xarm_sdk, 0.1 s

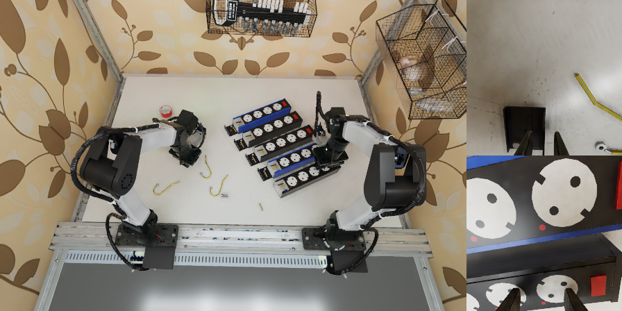R 251 -298 58, -2 0 -100, 24 -97 -1, 40. L 285 191 25, 15 -9 -98, -51 -86 0, 20. Camera -184 17 884, 50 1 -87, 2 -100 0
right.set_servo_cartesian([251.1, -298.4, 58.5, -179.5, 0.9, 14.0])
right.set_gripper_position(359)
left.set_servo_cartesian([285.4, 191.5, 24.7, -179.9, -10.3, -30.8])
left.set_gripper_position(185)

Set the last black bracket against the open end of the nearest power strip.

right.set_servo_cartesian([252.0, -298.4, 52.6, -179.5, 1.1, 14.0])
right.set_gripper_position(357)
left.set_servo_cartesian([283.7, 192.4, 22.8, -180.0, -10.0, -30.8])
left.set_gripper_position(190)
